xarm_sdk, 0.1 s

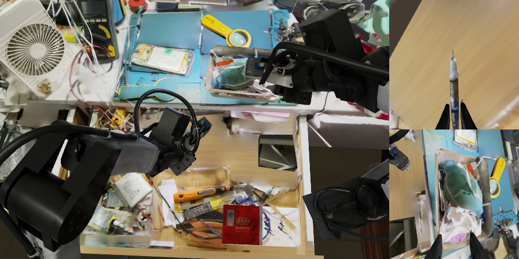R 291 -206 105, 55 32 -77, 81 -44 40, 31. L 272 29 -105, 24 -25 -94, -91 -38 -13, 11. Camera -3 5 700, 37 -3 -93, -30 -95 -9
right.set_servo_cartesian([290.7, -205.8, 105.1, 152.6, -30.0, 76.2])
right.set_gripper_position(286)
left.set_servo_cartesian([272.3, 28.6, -105.5, -172.0, -18.6, -69.9])
left.set_gripper_position(106)

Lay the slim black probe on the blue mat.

right.set_servo_cartesian([290.7, -205.8, 105.2, 152.6, -30.0, 76.2])
right.set_gripper_position(279)
left.set_servo_cartesian([270.5, 29.8, -103.2, -172.1, -18.4, -69.8])
left.set_gripper_position(0)
